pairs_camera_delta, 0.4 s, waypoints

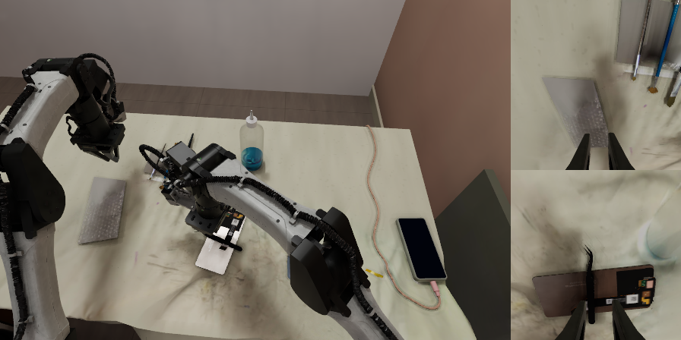R -104 126 726, -10 54 84, 41 -74 53, 25. L -355 -32 764, -1 60 80, 100 8 -5, 17. Camera 716, 0 -60 -80

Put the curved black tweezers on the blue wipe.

R: position x=-1 y=+12 z=+8 rotation rx=-1.5 ry=+1.4 rz=-0.4 grip=+1 | L: position x=+1 y=+3 z=+0 rotation rx=+0.0 ry=+0.9 rz=+0.4 grip=+1
